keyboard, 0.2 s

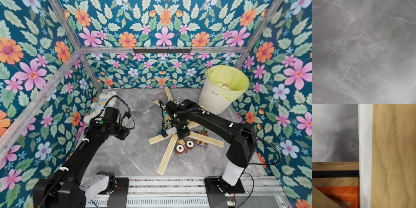R 140 662 297, 6 100 -5, -37 7 93, 63. L -191 664 310, 19 92 35, 87 0 -49, 51. Camera 799, 0 78 62, 100 0 0

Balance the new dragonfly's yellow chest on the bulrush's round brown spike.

R> d32 r14 w13 k1 q1 x41
